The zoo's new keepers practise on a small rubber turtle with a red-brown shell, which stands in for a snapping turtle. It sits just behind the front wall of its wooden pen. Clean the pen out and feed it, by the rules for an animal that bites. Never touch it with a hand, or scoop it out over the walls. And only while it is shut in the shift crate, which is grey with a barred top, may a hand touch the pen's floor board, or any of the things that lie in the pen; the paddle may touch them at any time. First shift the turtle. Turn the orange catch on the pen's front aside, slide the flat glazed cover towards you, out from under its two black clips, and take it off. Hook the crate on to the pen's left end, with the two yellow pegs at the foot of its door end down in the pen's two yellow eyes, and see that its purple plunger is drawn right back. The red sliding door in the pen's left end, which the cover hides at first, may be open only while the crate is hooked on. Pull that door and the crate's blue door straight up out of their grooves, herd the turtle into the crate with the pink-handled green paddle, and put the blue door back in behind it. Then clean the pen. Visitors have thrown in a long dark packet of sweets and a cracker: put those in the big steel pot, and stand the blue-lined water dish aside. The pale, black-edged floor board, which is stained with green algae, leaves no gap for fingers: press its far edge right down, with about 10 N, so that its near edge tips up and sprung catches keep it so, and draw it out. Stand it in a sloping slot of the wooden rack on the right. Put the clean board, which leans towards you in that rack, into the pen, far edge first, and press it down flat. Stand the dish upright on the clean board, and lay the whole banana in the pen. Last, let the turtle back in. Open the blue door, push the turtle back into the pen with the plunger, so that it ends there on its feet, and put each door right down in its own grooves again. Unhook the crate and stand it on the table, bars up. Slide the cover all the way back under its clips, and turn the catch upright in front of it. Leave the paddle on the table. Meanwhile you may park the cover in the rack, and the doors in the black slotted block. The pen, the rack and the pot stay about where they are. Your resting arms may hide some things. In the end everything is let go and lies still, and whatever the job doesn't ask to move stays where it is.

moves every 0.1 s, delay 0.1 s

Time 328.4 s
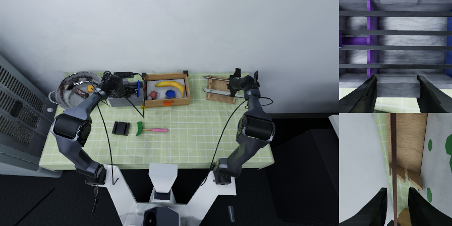C563 R588693395495577564485563423021 L446701378498595532600500507040

L500499503
L500500503
hold
hold
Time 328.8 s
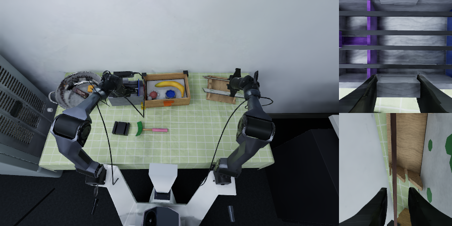C563 R588693395495577564485563423021 L446701379498594533600499507040

hold
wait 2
L492500490499499501490
L485498482
L482499473
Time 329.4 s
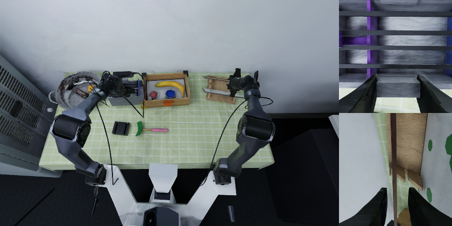C563 R588693395495577564485563423021 L444700377498594533600499507040

L482501468
R501505506 L487504470
R502510512 L490505473
R504514517 L493508478
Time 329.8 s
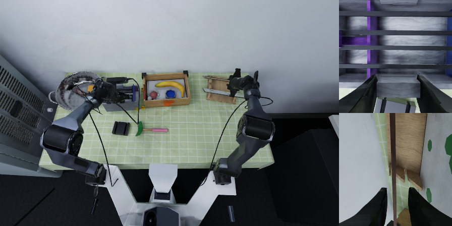C563 R588695396495578563485562423021 L439700367498594533600500508040

R504513519 L495511482
R502507515 L497509489
R501503512 L498511495
R500501510 L499512498
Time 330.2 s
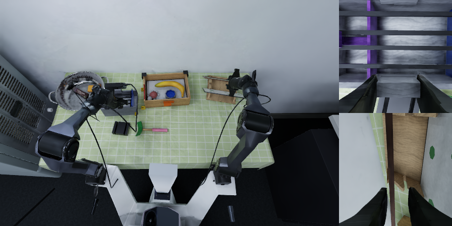C563 R590700400495578562485561422021 L438703363498594533600499507040

R500500510 L499513499
R499500509 L499513499
R499499508 L499512499
R499497509 L499512499
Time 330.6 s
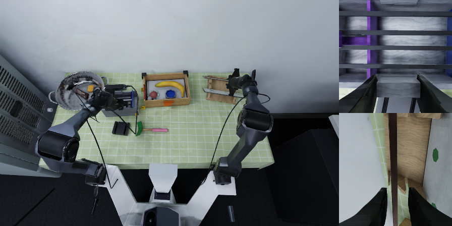C563 R590701401495578562485561422021 L438705363499594535600498507040

R499495510 L499514499
R500494510 L498516499497499501490
R499495508 L498514498497499501490
R498497505 L498511498497499502490
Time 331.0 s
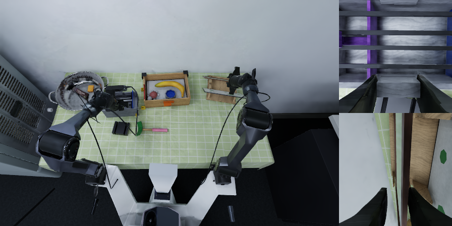C563 R591699404496577564484563424021 L438707363499594535600498508040

R497499502 L498508498497499502490
R497499502 L498507499
R498499502 L498507499
R498499502 L498507499
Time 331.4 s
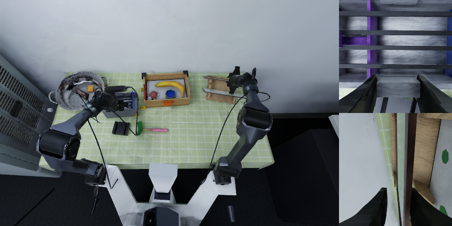C563 R591699404496577564484562423021 L438708363499594534600498509040

R498499501 L499505499
R499499501 L499503499
hold
hold
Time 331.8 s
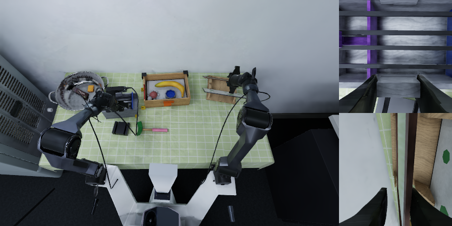C563 R591699404496577564485563423021 L437709363497594533600500509040

hold
hold
R499500500501500500480
R499500500501500500480
R500500500501500500493
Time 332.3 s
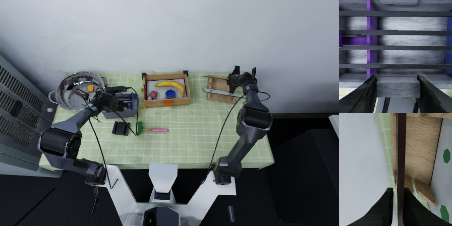C563 R591699405496577564485563424005 L437709363497594533600500509040

hold
hold
hold
hold
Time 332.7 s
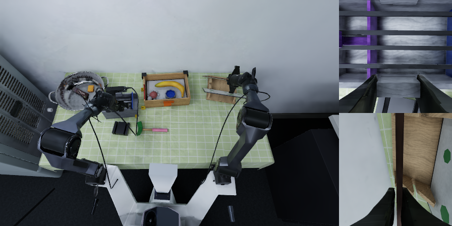C563 R591699404496577564485563424005 L437709363497594533600500509040

hold
hold
hold
R499489491
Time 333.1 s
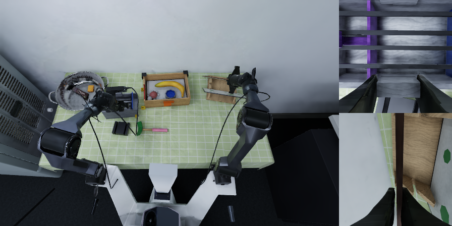C563 R591699404496577564485563424005 L437709363497594533600500509040

R497478483
R496467476
R495461472
R497471480
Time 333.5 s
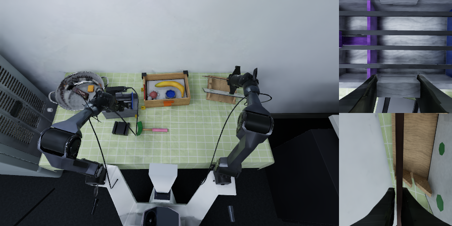C563 R588692399494576564485563424005 L437709363497594533600500509040

R498471479
R499468477
R498462472
R501470479
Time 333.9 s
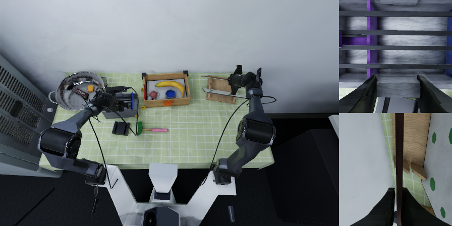C563 R586683392494577564486563423005 L437709363497594533600500509040

R495473480504502499496
R489473478508502498496
R484470476510502498496
R476471479514500498496
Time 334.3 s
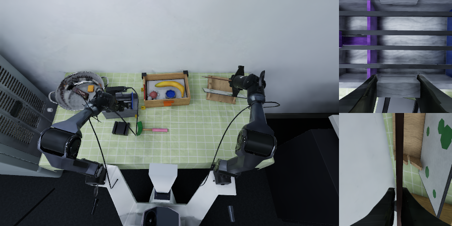C563 R582677384495574567486566426005 L437709363497594533600500509040

R471473482517500498496
R467476484518499499496
R478480490514500499496
R476485495513498501496
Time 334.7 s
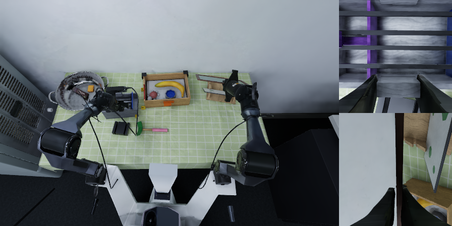C563 R571672378493564576488576436005 L437709363497594533600500509040

R470490498513496502496
R463492499515494504496
R471491500512495504496
R470491503511495504496 L500500500500500500530
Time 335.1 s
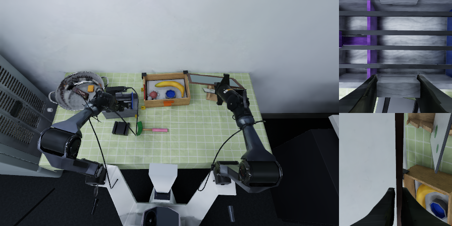C563 R560673376486556581490581442005 L437709363497594533600500509040

R467493504511494504496 L500499500500500500530
R461496505511493504496 L500499499500500500523
R470495505509495504496 L499501498500500500505
R470497506508496503496 L499501498
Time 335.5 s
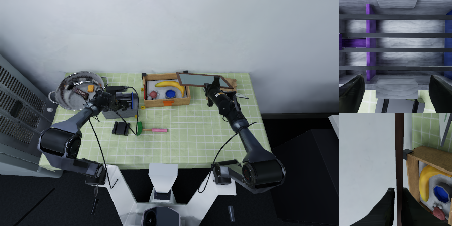C563 R548675376476549584491585448005 L438709364498594533600499509069

R467499506507496502496 L499500498
R462501506507496502496 L499500498
R471500506506497501496 L499500498
R471500506506498500496 L499493498
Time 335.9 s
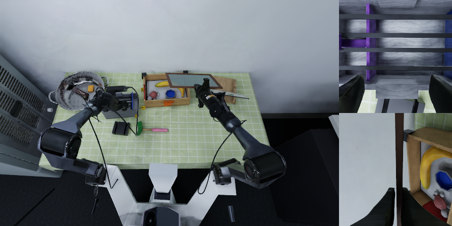C563 R536678376470545584493587451005 L438709363498594533600500509069

R467500506505499499496 L499485498
R462501506505499498496 L499479499
R471499506504500498496 L500481501
R471497507505501497496 L498481500502500499500
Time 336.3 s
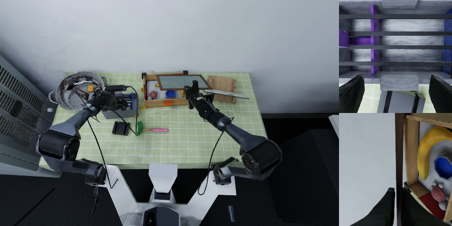C563 R524682376468544584496588452005 L437704363497594533600501508069

R467496508506502496496 L495481498
R462498508505502496496 L493478497503499499500
R471496506504502497496 L495483498503499499500
R474499506504502497496 L490483496505499499500
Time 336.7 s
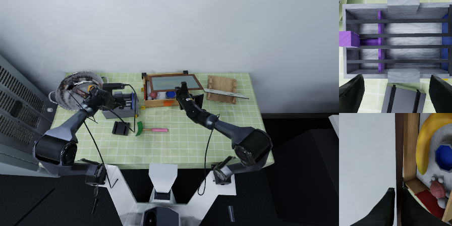C563 R513684377471544585500589454005 L435699361497593535600501508069

R476500505504502497496 L484483494507499499500
R477501506504503497496 L482485492507499500500
R481498505504502498496 L487490494506500499500
R488499505505501500496 L490491497506500499500
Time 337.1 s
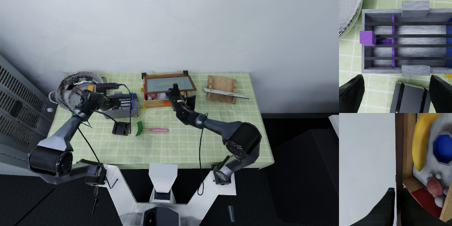C563 R507688378475544586503589455005 L430694359496591541600501508069

R492500505505501501496 L492492498505500499500
R494501505505501501496 L493492499505499499500
R495501504505500500496 L494493499504499498500
R495501503504500500496 L495494500504499498500
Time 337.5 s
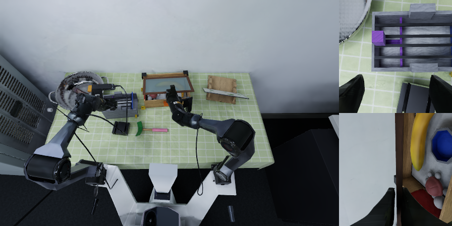C563 R505691378477543587502590457005 L427692358495589545600501508069

R495500503504499501496 L495494500504500498500
R495500503504500501496 L496494500504500499500
R496499503504500501496 L496494500504500499500
R496497503504499500496 L498496501503499499500
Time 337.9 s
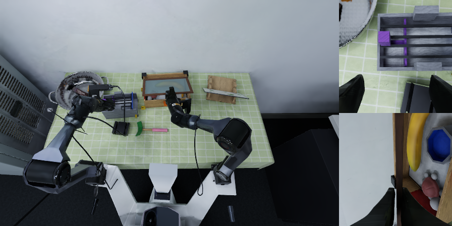C563 R504694378477542588502590457005 L425691357495588547600501507069

R497494503504499500496 L500497502502499498500
R497493502503499501496 L501498503
R498493503503500501496 L501498503
R498493503503500501496 L501498503
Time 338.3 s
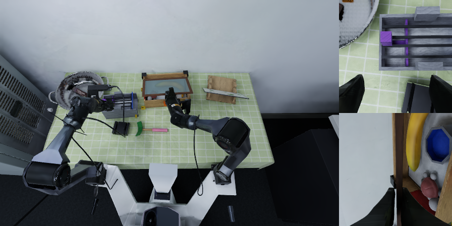C563 R504694378477542588503591458005 L425691356496588547600501508069

R498493503503500501496 L501498503
R498493502 L501498502
R498495502 L501499502
R499496501
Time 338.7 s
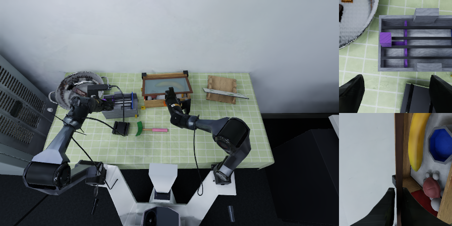C563 R504693379477540589502591459005 L425690357497588548600499508069

R499497501
R499497501
R499498501
hold
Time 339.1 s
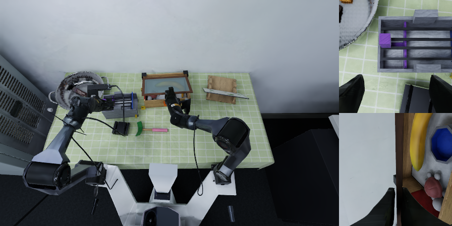C563 R504693379476539589502592460005 L425690357497587548600499508069

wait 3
R501503500
R501505500501500500496
R502508500502500500496
R503510500502500499496
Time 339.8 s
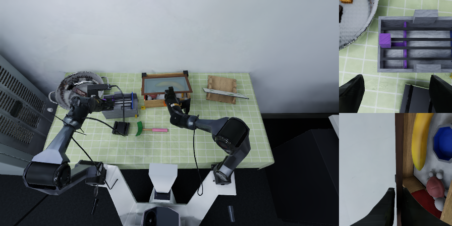C563 R503693379476537590501592462005 L425690357497587548600499508069

R503509499
R503507499
R503505499
R503504499
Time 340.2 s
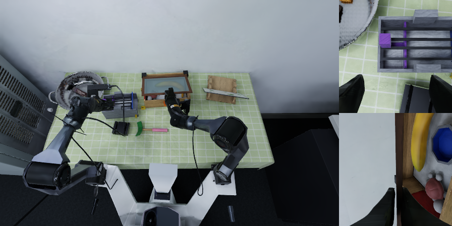C563 R503694380476536590502593463005 L425690357497587548600499508069

R503505499
R503505499
R503504499
R502502499
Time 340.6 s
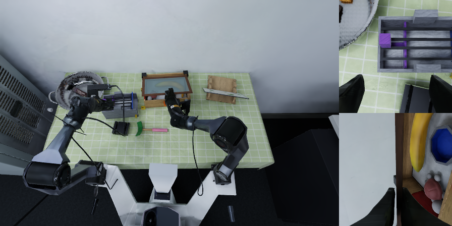C563 R504695379476537590502593462005 L425690357497587548600499508069

hold
hold
hold
R500506498500500500514
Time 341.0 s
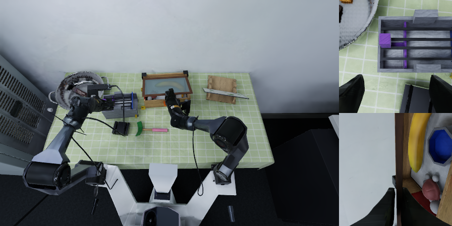C563 R504695379476537590503593462005 L425690357497587548600499508069

R500513496500500500509
R500519495500500500509
R499525493
R499526493
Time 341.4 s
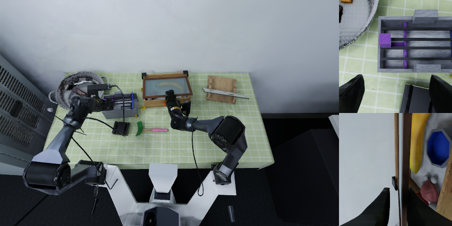C563 R505698378477535591502593464016 L425690357497587548600499508069

R499526494
R499525495498500500505
R500522497498500500505
R500519497
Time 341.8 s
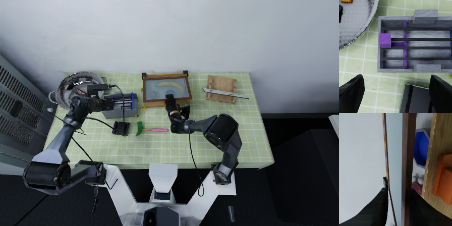C563 R504705377477535591502593464021 L425690357497587548600499508069

R500514498
R500513498
R501513498
R501515497
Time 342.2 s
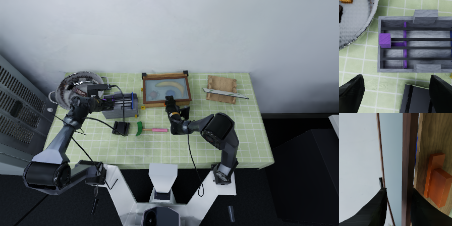C563 R504707377477535591502593464021 L425690357497587548600499508069

R501515497
R501514497
R501512497
R501509497
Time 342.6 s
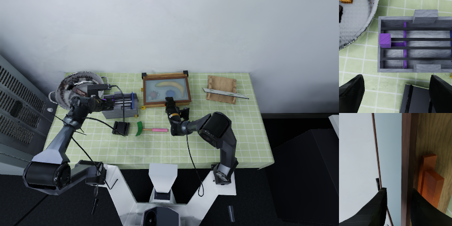C563 R504710377477535591502593464021 L425690357497587548600499508069

R501508498
R501507498
R501507497
R501507497
R501506498
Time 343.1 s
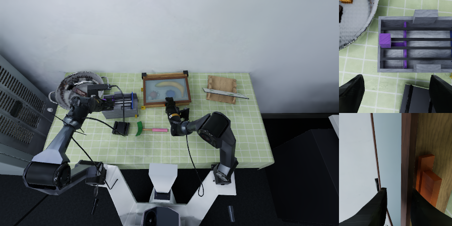C563 R504710377477535591502593464021 L425690357497587548600499508069

R501505498
R501503499
R500503499
R500502499
R500502499
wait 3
R501498492
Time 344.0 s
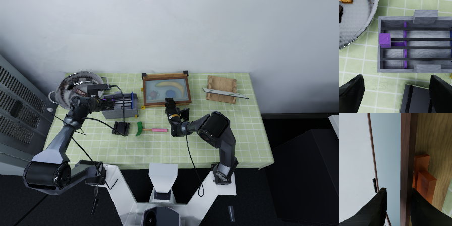C563 R504711376477536590502593463021 L425690357497587548600499508069

R502495485
R502492482
R502492488
R502492492
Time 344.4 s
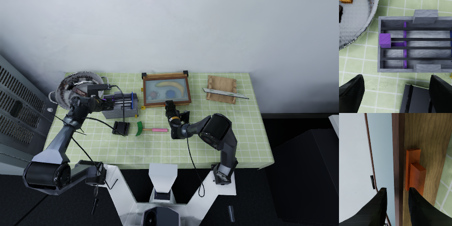C563 R504711371476538589502592461021 L425690357497587548600499508069

R503492494
R503491494501499499500
R502490494500498499500
R501492496497493497500
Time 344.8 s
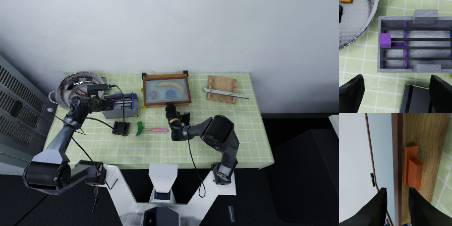C563 R505709369476538589503592461021 L425690357497587548600499508069

R500496497494489495500
R500498499492484492500
R500497500491481489500
R500497499492479487500
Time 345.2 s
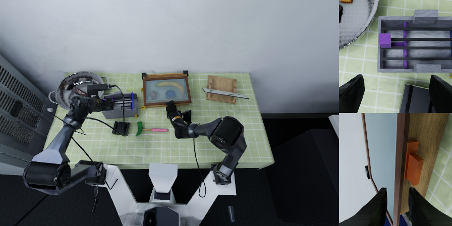C563 R505709368466548581513587453021 L425690357497587548600499508069

R499497499493479486500
R498495501495479486500
R498494501496479485500
R499494502497479484523
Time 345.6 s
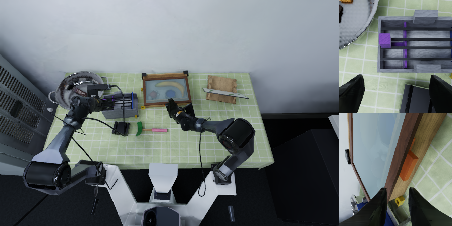C563 R505710366457562566536579450021 L425690357497587548600499508069

R500494502497480483523
R500494502498480483512
R501494502498481483500
R502494502499481483500
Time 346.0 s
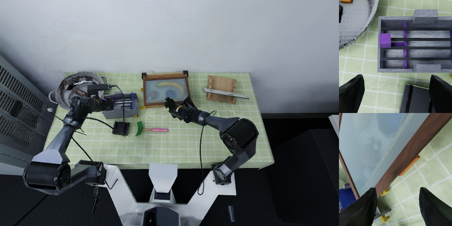C563 R504709366456573553559568456044 L425690357497587548600499508069

R502494502499481482500
R503496502499481481500
R504498503499482480500
R505499503499482480500
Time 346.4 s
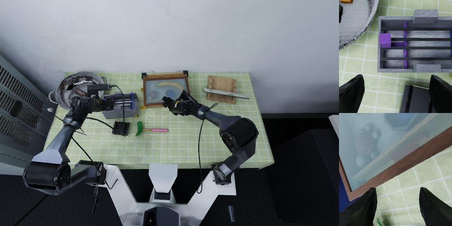C563 R504708365460582542578554469044 L425690357497587548600499508069

R505499503499483480500
R504499503499483480500
R503499502500483480500
R503499502500483479500
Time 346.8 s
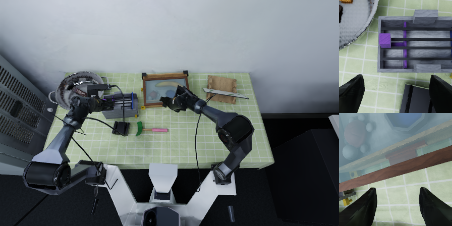C563 R505708366471590533592536483044 L425690357497587548600499508069

R503498501500483479500
R503498502499484479500
R504498502499484478500
R504498502500486480500
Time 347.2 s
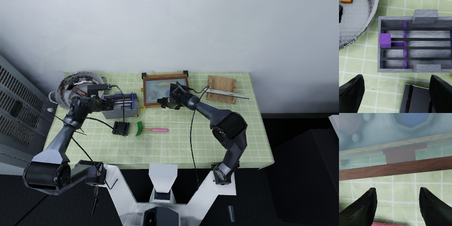C563 R506708366486595527599514500044 L425690357497587548600499508069

R504498502500488483500
R503497502500493489500
R502497503501496494500
R502497503501498497500
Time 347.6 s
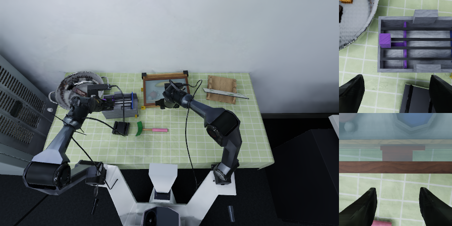C563 R506708366497597525600501509044 L425690357497587548600499508069

R501498503
R501498503
R501498504
R501498503
